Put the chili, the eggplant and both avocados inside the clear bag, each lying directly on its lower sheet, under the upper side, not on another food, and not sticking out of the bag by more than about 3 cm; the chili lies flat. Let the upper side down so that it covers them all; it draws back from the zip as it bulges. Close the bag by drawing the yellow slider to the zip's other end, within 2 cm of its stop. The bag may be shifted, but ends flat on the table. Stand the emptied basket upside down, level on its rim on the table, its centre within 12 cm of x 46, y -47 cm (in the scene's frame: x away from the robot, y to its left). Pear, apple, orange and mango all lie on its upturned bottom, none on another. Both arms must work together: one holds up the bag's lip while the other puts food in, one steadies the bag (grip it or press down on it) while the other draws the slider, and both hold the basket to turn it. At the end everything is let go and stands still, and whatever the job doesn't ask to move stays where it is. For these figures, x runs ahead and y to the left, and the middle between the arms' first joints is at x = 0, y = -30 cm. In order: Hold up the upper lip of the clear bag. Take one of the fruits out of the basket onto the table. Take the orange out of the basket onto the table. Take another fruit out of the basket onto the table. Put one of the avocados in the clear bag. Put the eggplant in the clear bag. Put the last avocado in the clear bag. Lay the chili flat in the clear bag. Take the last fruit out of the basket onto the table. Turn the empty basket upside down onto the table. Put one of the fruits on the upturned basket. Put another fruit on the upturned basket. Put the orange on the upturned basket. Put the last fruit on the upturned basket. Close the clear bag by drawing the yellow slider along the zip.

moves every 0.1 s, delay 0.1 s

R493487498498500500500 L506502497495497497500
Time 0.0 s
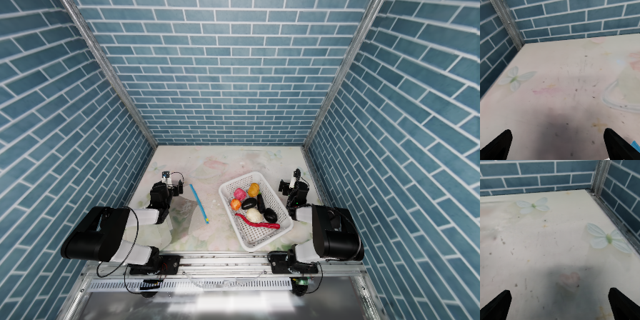C550 R576681360518544588598497481093 L404679359479537590597515517093

R486474496496500499500 L512503495491494494500
R483466496496499499500 L514502494489493493500
R478461497494500499492 L512498495489490492500
R476471493489502499492 L509502492487488491500
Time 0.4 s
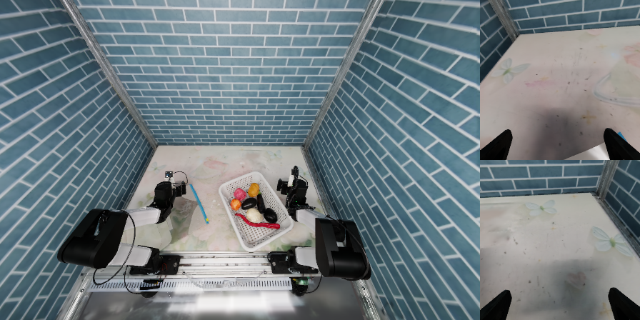C550 R571674359515545588599496485092 L408680358479544587598513518093

R472481488485502499495 L509506490485488491500
R471485484484503498500 L511508488484488491495
R471487481483504498500 L512508487483487491495
R473487482485505498500 L511508486484487492500
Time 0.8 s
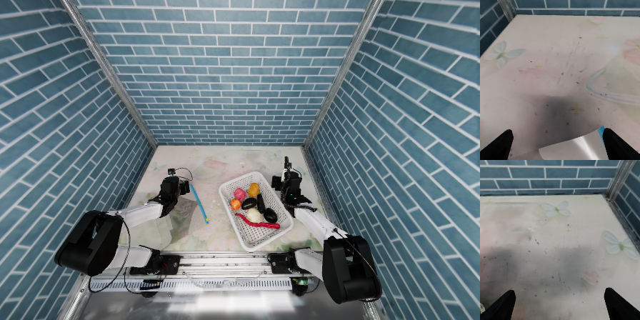C550 R559666357513554583599493489085 L414680357476557579597507525090

R473489481486505497495 L512511485484487492487
R473491480486506497495 L513517484482487492487
R473494481486506497500 L513519484481487493493
R472499482486506496500 L515519484482487493479
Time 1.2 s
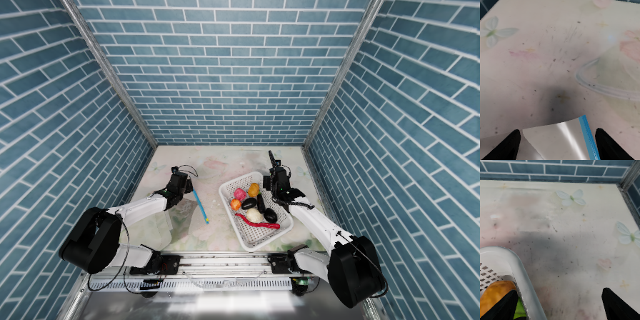C550 R546662353512564576599491493081 L420682356475568569595501532076

R472503482486506496500 L517518484482487493480
R472504482487506495500 L517519483482488494489
R471504482487506496500 L519519483482488493477
R471504482488505496500 L520520482481488493478
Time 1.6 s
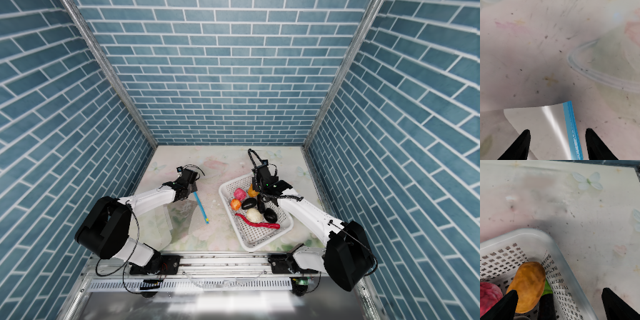C550 R531663349513575565599487496081 L428686354475580555591499543046

R473505483488505496500 L521519482481488492488
R473508483488505495500 L513515484485491495500
R472510483488505495500 L504510484489494497500
R472511483489504494500 L498506485492496500500
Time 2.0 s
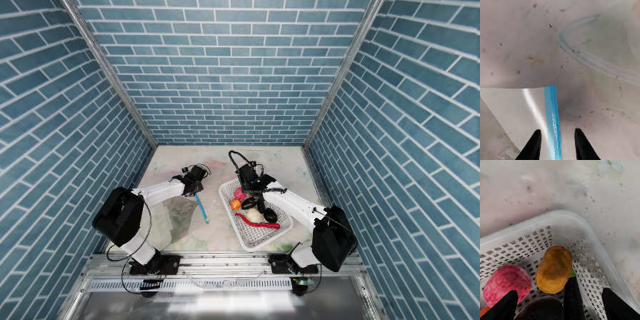C550 R520666346513581557599486498081 L434690354477586545587498549035

R472512483489504494500 L497504487493497501500
R475511484489504495500 L498503490494498501500
R477510485489504495500 L498502491495499501500
R484508485491503496500 L498502492495499501500
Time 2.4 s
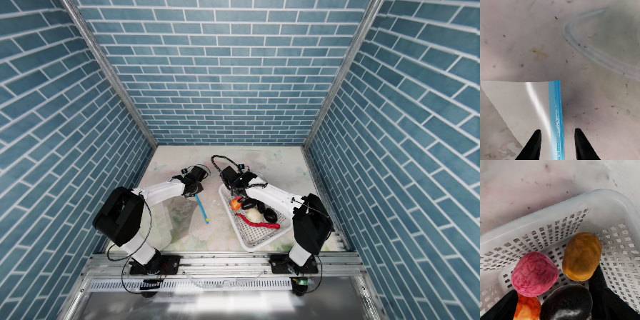C550 R508670342516586548598482499081 L434691352476587543586498551035

R488509486492503496500 L499502492495500501500
R493510488492502497500 L499502492495500501500
R493509491493502497500 L499502492495500501500
R494508492494501497500 L499502492495500501500
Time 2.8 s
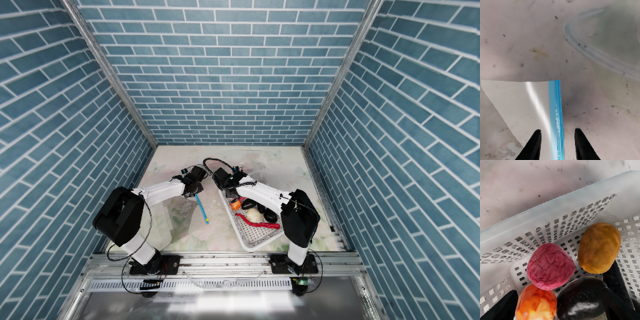C550 R502674340518589542598481499081 L434691352476587543586498551035

R495506492495501497500 L498502492495500501500
R496505492495501497500 L499501494496500501500
R496505493495501497500 L499501496497499501500
R496505493496501497500 L499501497
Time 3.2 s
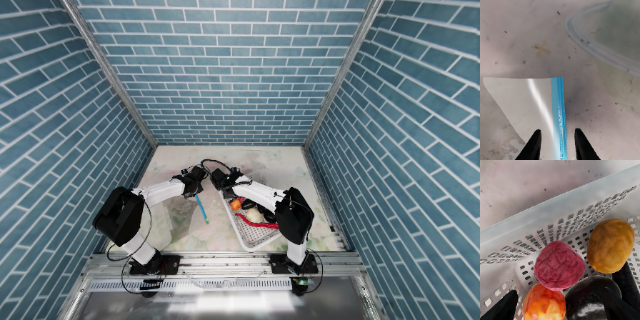C550 R499676340518590539598481500081 L433691351476588541586500551035

R497505493496500497500 L499501497
R499502493496500497500 L499502497
R501500494497501497500 L499502497
R502499495498501497500 L499501497
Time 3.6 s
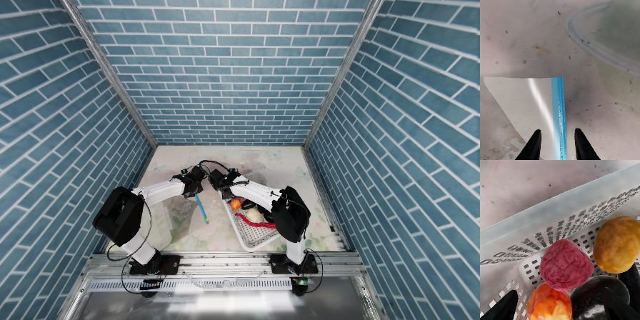C550 R498678340518591538598481500081 L433691351476588540586500552035

R503500494498501497500 L499501497
R504500494497501496500 L499501497
R504500494497501496500 L500501497
R503500494498500496500 L500501498
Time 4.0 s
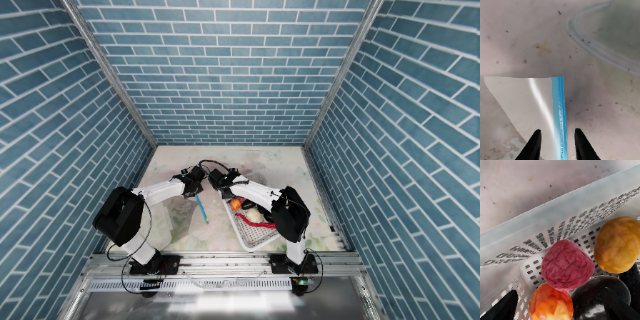C550 R497678340518591538598481500081 L433691351476588540586500552035

R503500494498500497500 L500501498
R503500494498500497500 L499501498
R503500494498500497500 L499502498
R503500494498500497500 L499502498
R503500494498500497500 L499501499
R503500494498500497500 L499501498
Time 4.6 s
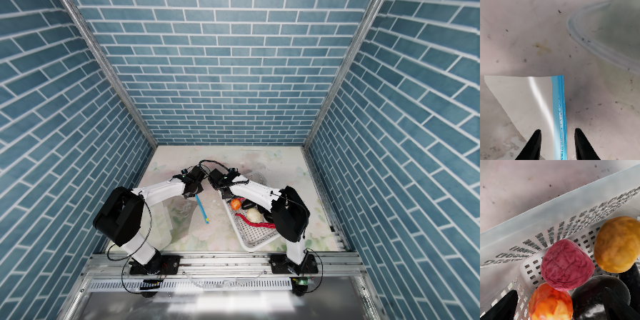C550 R497678340518591537598481500081 L434691351476588540585500552035

R503500496498500497500 L499502498
R502500498 L499502498
L499502498
L499502499
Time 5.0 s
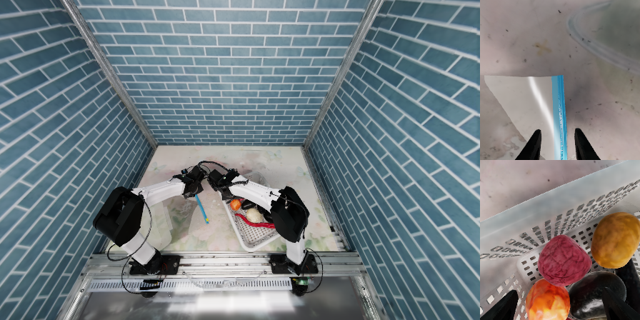C550 R498678338520591536598479500081 L434691351476588540585500552035

L499502498
L499501498
hold
hold
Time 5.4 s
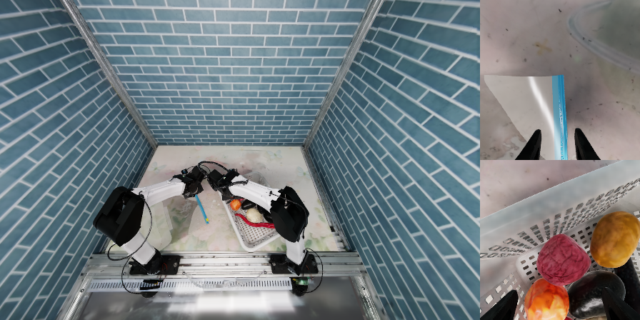C550 R498678338520591535598478501081 L433691350476589540585500552035

L500503500
L501506500
L502507501
L502508502
L502508502
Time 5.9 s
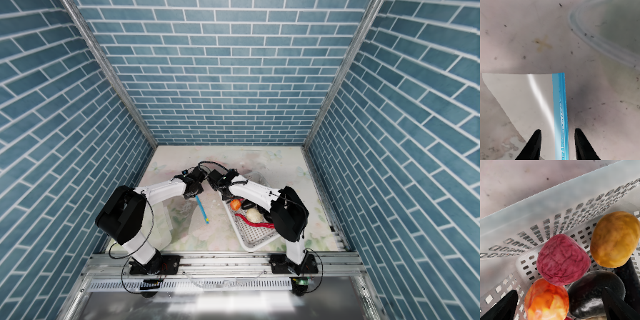C550 R498678338520591535598478501081 L434692350475589538585502552035

L501508502
L501509502
L500511501
L499512499
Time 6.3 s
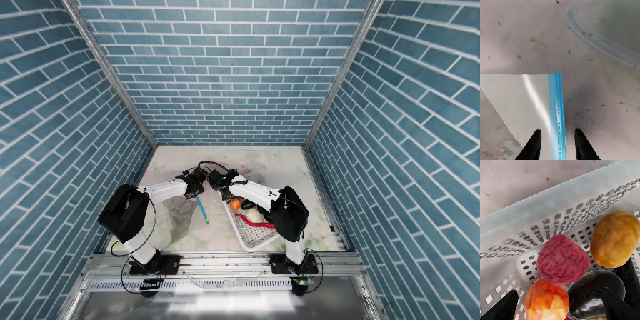C550 R498678338520591535598478501081 L434694351475589539585501552035

L498513497
L497514496
L497514496
L497514497
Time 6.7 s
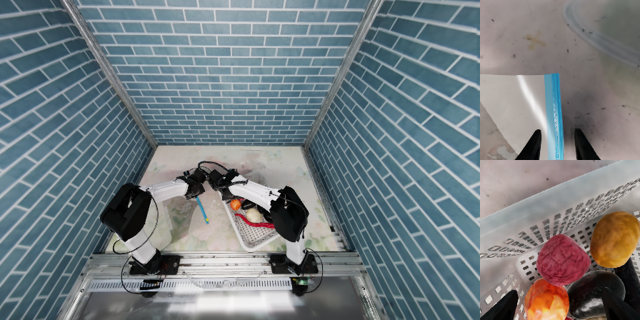C550 R498678338520591535598478500081 L435696351475589539585501552035

L497515496
L497515496
L497518495
L500500500500500500500
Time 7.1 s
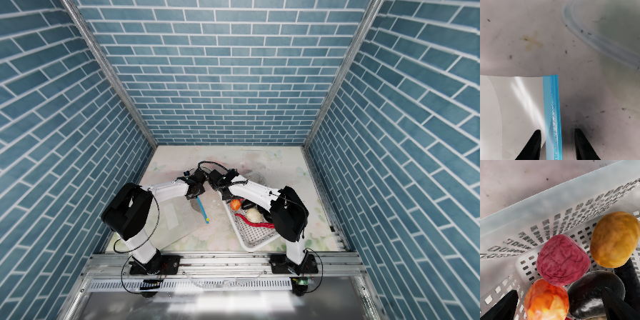C550 R498678338520591535598478500081 L435697352476588541585500552035

L500500500
hold
hold
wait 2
R505511505 L500501500500500500466
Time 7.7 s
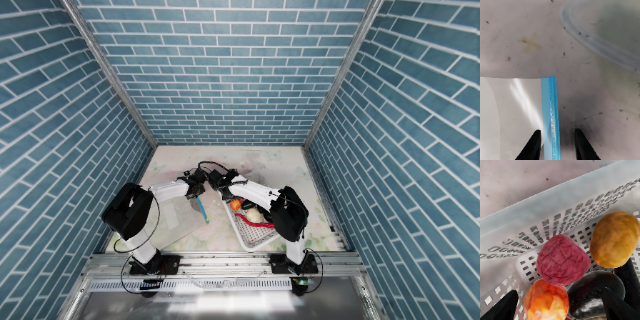C550 R498678338521591535598478500081 L435697353476588541585499552035

R508522510 L500501500500500500466
R510533513 L500501500500500500486
R511540513
R506536509
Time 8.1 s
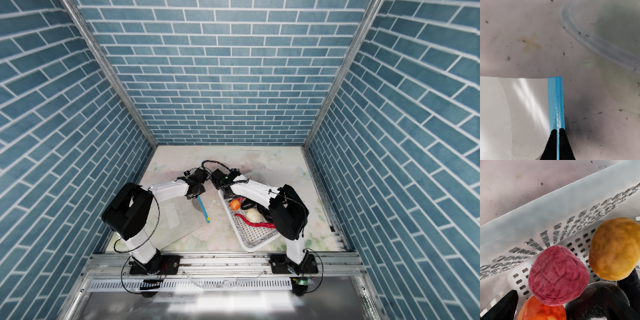C550 R501683342521591536598479497080 L435697353476588541585499552003

R502528506499497500500
R500513503500497501500 L499490500
R500505501 L499481500500500498497
R501503498 L498466499502500494497
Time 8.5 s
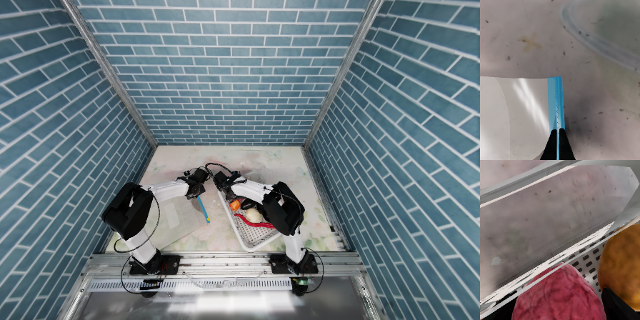C550 R502691344521591536598478498080 L435697352476588541585500552003

R502503497 L498454498505501490497
R502503496 L496454498506500490497
R502503496498498500460 L495452498508501488497
R502503496498498500460 L494455496507501487497
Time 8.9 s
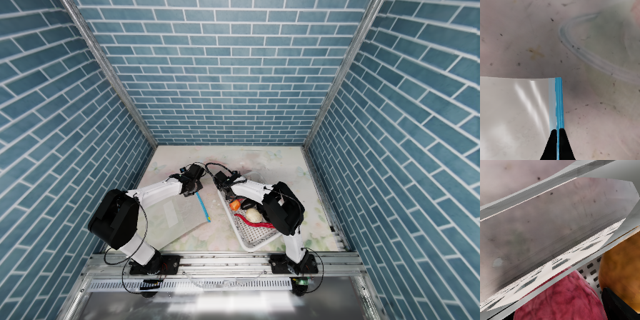C550 R501691345521591536598478498075 L435686353483588544585490552003

R502503496498498500460 L493454495508502486497
R502503496498498500460 L491451493509502484497
R503503496498498500460 L490452491510502484497
R503503496 L491460489508503485497
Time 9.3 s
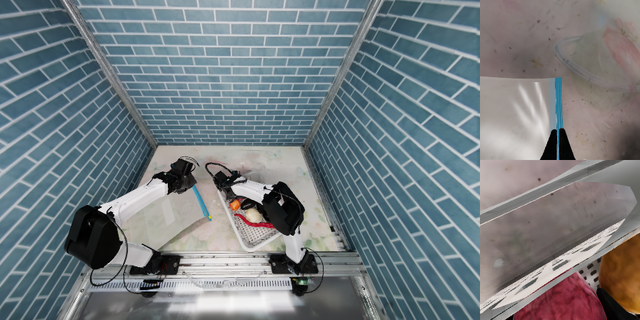C550 R501690345521591537598478498069 L432672352495586552581473552003

R512483493 L488459486509503483497
R522461491 L485457484510504481497
R528441495 L481452481512504478497
R530425499 L482449481514505477497
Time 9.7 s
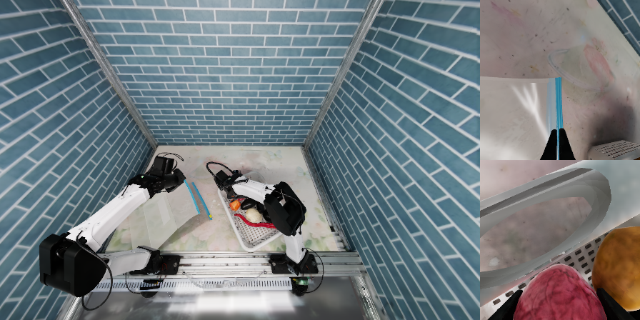C550 R505685345522591535597478498069 L424655349510578562572451550003

R520440500 L484455480514506478497
R512464496499497500490 L486462480513507479497
R509486490497496498490 L493473483511508483497
R505494489497496498490 L493474483511508483497
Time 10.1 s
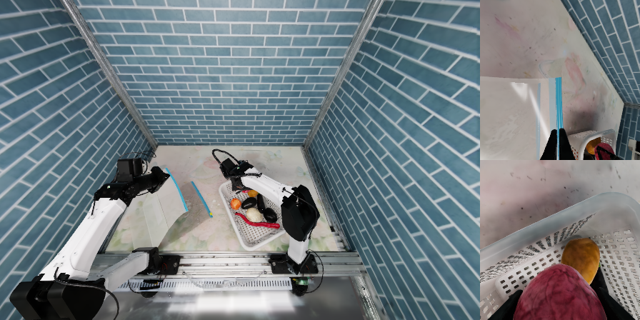C550 R510672347521591537598479497069 L414642345523566572558432544003

R503493492498497500490 L493474483512509484497
R502493493499497500490 L491474482512508484497
R501493493499497501490 L500481486509508489497
R501493494499497501490 L505484488508509490497
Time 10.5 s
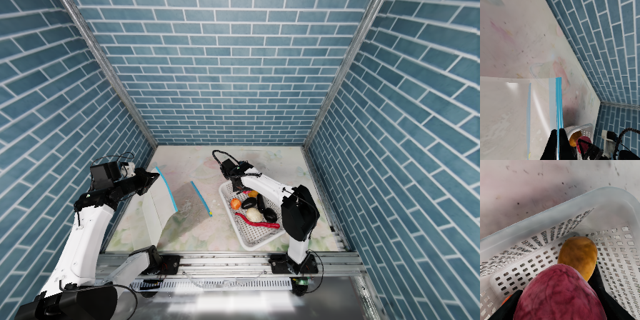C550 R510672346521591536597478498069 L408636342530557577548422539003

R501493494 L505486489508508491497
R501493494 L501485488508507491497
R501493494 L501485489508506492497
R501493494 L503487490507506493497
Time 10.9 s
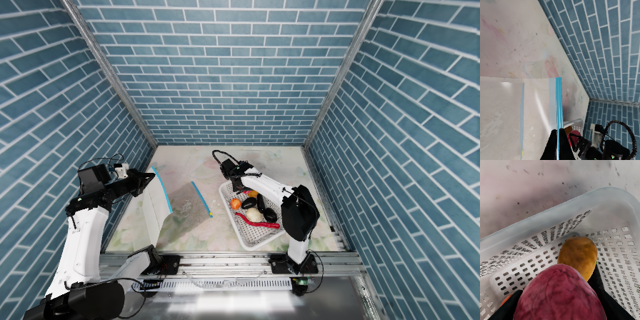C550 R510672346522591536597478498069 L406633339536550579543416534003

R501493494 L504488491506506494497
R501494495 L505488492506506494497
R501496496 L505487492506506494497
R501500496 L505487492506506494497
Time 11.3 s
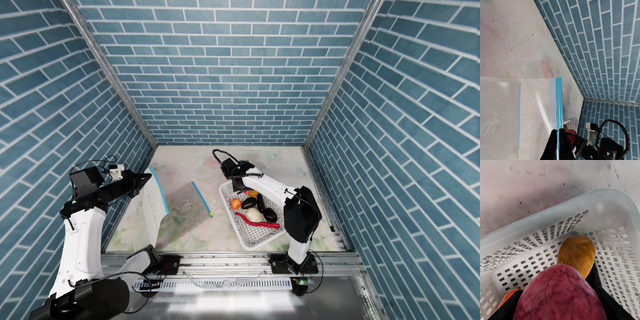C550 R510670346520591536598479500069 L404631338539546580539413531003

R501501497 L506488493506506495497
R501501497 L508490495505506497497
R500501497 L509491496504505498497
R500501497 L508491496504505498497
